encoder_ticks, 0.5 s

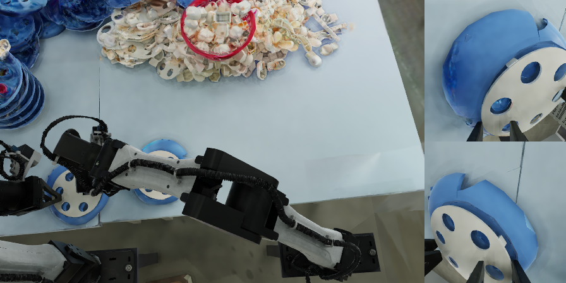R joints 66 137 102 -31 -11 64, 190 255 41, -1 45 -89, 8 -89 -45, 26. L joints 47 99 45 -54 18 43, 160 355 41, 2 -43 -90, 11 -90 43, 26. Camera 34 -17 829, 29 -1 -96, -6 -100 -1
2804,3604,3213,1692,1922,2776,26,2579,3174,2558,1429,2251,2538,26

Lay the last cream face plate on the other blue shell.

2809,3590,3180,1723,1881,2755,25,2563,3144,2540,1374,2329,2515,25
